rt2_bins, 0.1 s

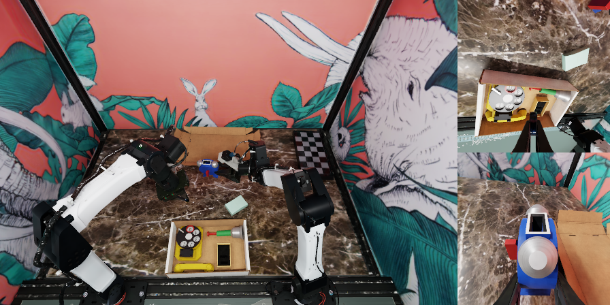R 416 -25 114, 21 92 -32, 97 -17 17, 32. L 254 82 181, 0 -32 -95, 34 -89 30, 8. Camera -126 -58 870, 64 -1 -77, -1 -100 0

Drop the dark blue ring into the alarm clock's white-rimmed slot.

0 128 128 128 128 128 128 228 132 132 130 126 132 142 245
